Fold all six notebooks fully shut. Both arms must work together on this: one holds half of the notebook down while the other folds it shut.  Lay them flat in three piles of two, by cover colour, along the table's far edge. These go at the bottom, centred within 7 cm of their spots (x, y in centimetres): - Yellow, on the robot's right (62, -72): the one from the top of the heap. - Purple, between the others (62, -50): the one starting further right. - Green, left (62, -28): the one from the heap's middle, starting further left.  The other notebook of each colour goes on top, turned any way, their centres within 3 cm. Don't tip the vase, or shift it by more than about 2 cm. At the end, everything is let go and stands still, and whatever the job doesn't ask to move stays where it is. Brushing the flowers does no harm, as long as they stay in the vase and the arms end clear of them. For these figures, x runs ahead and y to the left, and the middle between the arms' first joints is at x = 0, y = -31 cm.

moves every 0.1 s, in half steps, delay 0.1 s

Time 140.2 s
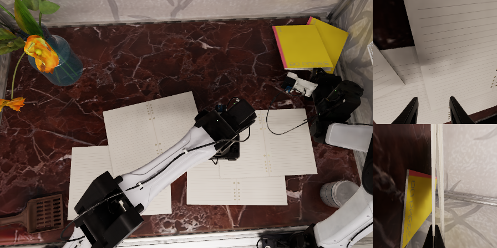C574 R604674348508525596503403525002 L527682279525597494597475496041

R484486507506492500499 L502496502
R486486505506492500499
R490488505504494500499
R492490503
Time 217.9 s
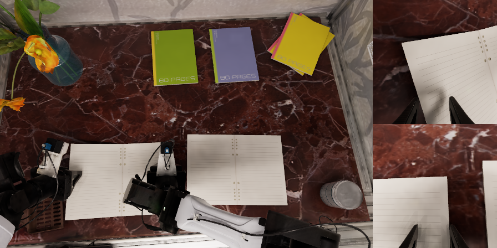C574 R485689270492579561600509502042 L421681265526587542596482477040

R455502487491494519500 L542472497522490467500
R455502487491494519500 L542472497520486467500
R455502487491494519500 L542474497518484469500
R455502487491494519500 L544478495514484469500
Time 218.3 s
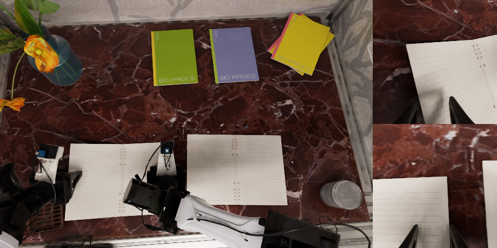C574 R485689270492579561600509502042 L421679265526580554597481483040

R455502487491494519500 L547482493512484469500
R455502487491494519500 L541484493506480468500
R455502487491494519500 L537486490500476468500
R455502487491494519506 L535486492496478466500
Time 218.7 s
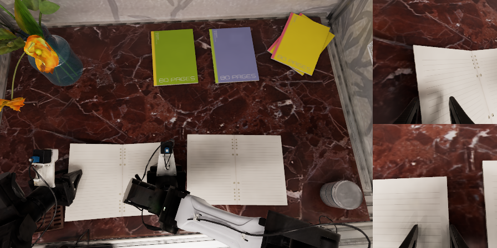C574 R485689270492579561600509502042 L422677265522575562597476494040

R455500487491494519506 L533488492494480468500
R457500487491494517510 L531496490492486471500
R459500487491494515507 L527500488491492477500
R463502488491494513500 L516496493497496486500
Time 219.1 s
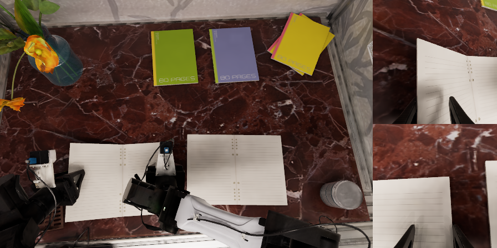C574 R484689270490579561599511502053 L425678263525575561594465504040

R465502488491494513500 L510490501501498492500
R465502488491494513500 L508488502502500494500
R465502488491494511500 L506486504504500494500
R465502488491494511500 L506486504504500496500
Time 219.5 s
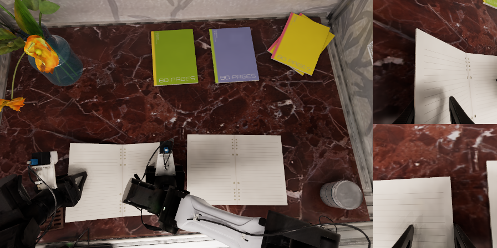C574 R484689270490579561599511502053 L426679262527576559593463505040

R465502488491494513500 L506484506506500496500
R465502488491494513500 L504484506506500498500
R465502488491494513500 L504486506
R465502488491494513500 L502490506
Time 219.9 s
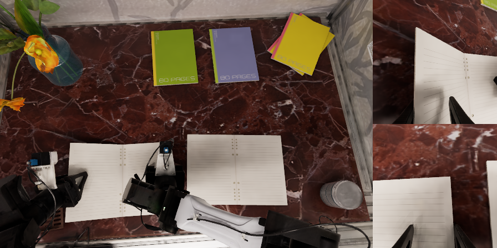C574 R484689270490579561599511502053 L427678263528575560592462505040

R465502488493494514500 L500492506
R465502488493494514500 L498494506
R465502488491494513500 L498494506
R465502488491494513500 L498494506
R465502488491494513500 L498494504
R465502488493494514500 L496494506
R465502488493494514500 L496494506
R465502488491494513500 L496494504
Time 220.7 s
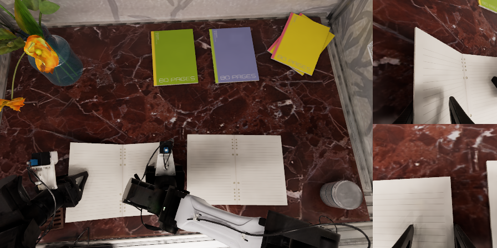C574 R484689270490579561599511502053 L427677263528575560592461505040

R465502488491494513500 L498498504
R465502488491494513500 L498500502
R465502488491494513500
R465502488493494512505 L510474501500486472500
R465502488491494511505 L522450501498474444500
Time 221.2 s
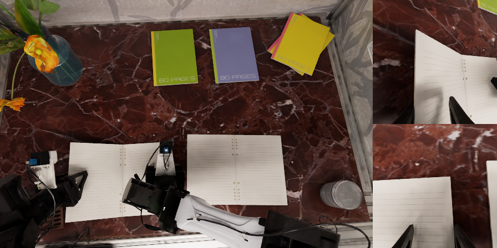C574 R484689270490579561599511502055 L427676263529574561591460505040

R467502488493494512500 L534444498496478436500
R469502488493496510500 L543456493494488437500
R469502488493496510500 L547472485490512439500
R471502488493496510500 L547480479488528441500
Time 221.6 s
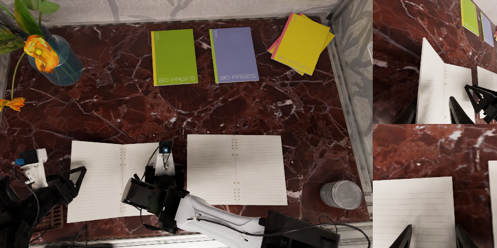C574 R484688270490579560599511502057 L431668264542563565577437511040

R471500490493496510510 L531494484485540447484
R471500490494496508510 L523506483489548455484
R475500490494496506516 L509516483488542475477
R479500491494496502511 L501522478486534493485
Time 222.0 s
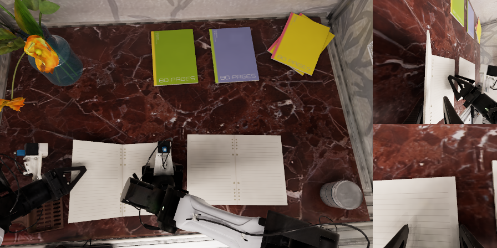C574 R482688270488579560599513503072 L432671265566558548562422509017

R483478491496498500520 L501514482490526501482
R489454491496498496515 L501516484488516501490
R491456491498498498508 L505514482488510499500
R488458499 L509510479488506497500
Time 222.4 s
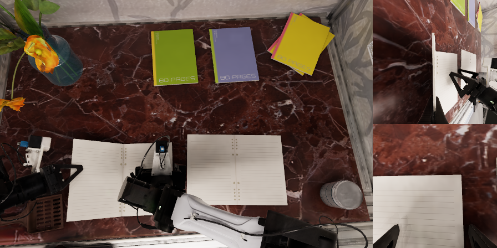C574 R483688268491583555600509503091 L430672266569560542565424503002

R478456507507500508500 L511506477488504495500
R473454508507500510500 L511506479488502495498
R473454510509500511500 L511506479488502495498
R471454510509500513500 L509506479488502495498
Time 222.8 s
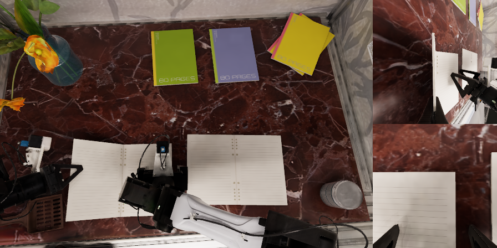C574 R484688267493584553600507503091 L430672266569560541565424502002

R471454512509500513500 L509506479488502495498
R473458510509500513500 L509506481490502495498
R481466509509500511500 L507506484490500495498
R490474507508500506500 L505506488492500498498
